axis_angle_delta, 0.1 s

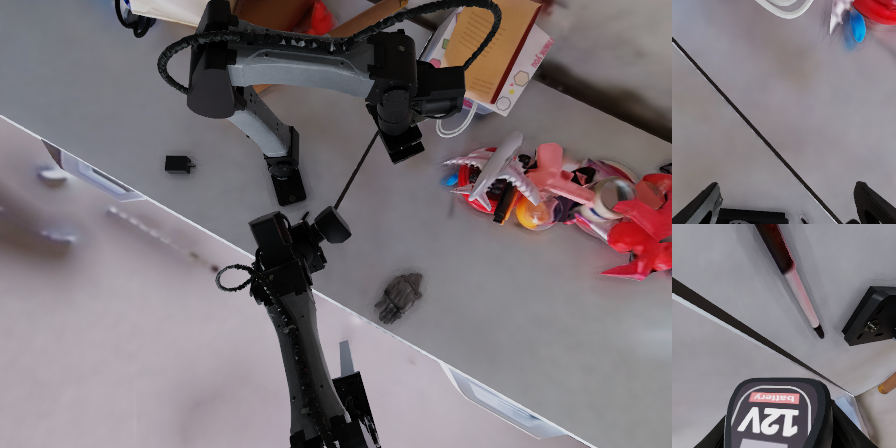R 20 108 79, 31 36 -88, -18 93 32, 56. L 244 249 162, 18 1 -98, 12 -99 1, 90. Camera 47 3 812, 5 16 -99, 96 -28 0

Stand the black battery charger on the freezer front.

right position: -6.4 0.2 3.0; rotation: 0.70 0.65 -0.29 22.5; gripper: 1.6
left position: -0.5 -7.2 -1.4; rotation: 0.36 0.10 0.93 4.1; gripper: 9.1
